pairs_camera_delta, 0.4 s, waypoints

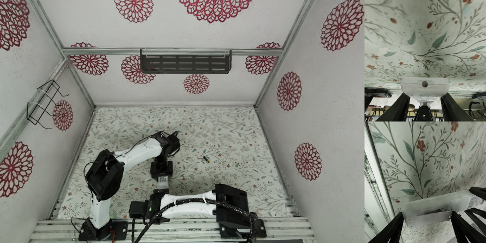R -88 367 791, -1 26 97, -6 -96 26, 81. L -94 281 854, 1 83 55, 100 -5 7, 49. Camera 915, 1 -62 -78

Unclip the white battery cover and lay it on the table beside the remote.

R: position x=-2 y=-1 z=-3 rotation rx=-0.4 ry=-0.8 rz=+0.5 grip=-6 | L: position x=-1 y=+2 z=+2 rotation rx=+0.4 ry=-0.3 rz=+0.4 grip=-14
